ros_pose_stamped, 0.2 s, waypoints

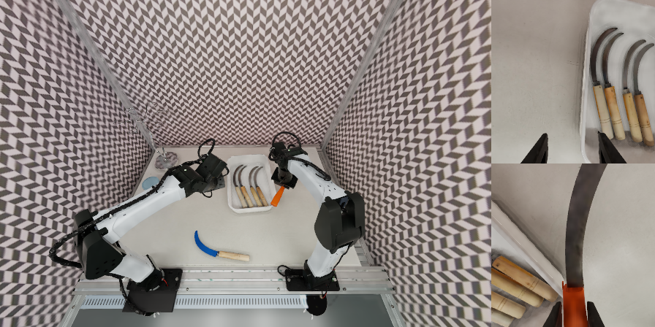R 352 -229 151, 15 -15 -98, -50 -86 6, 19. L 340 80 201, 56 -5 -83, 18 -97 18, 41. Camera -42 -58 798, 63 1 -78, 0 -100 -1
right_pose: {position: {x: 0.3519, y: -0.2294, z: 0.1512}, orientation: {x: 0.961, y: -0.256, z: 0.090, w: 0.053}}
right_gripper: {position: 0.0189}
left_pose: {position: {x: 0.3395, y: 0.0802, z: 0.2010}, orientation: {x: 0.949, y: 0.115, z: 0.288, w: 0.062}}
left_gripper: {position: 0.0414}

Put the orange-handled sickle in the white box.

right_pose: {position: {x: 0.3684, y: -0.1887, z: 0.1624}, orientation: {x: 0.986, y: -0.131, z: 0.098, w: 0.016}}
right_gripper: {position: 0.0000}
left_pose: {position: {x: 0.3203, y: 0.1183, z: 0.1913}, orientation: {x: 0.963, y: 0.068, z: 0.257, w: 0.033}}
left_gripper: {position: 0.0420}
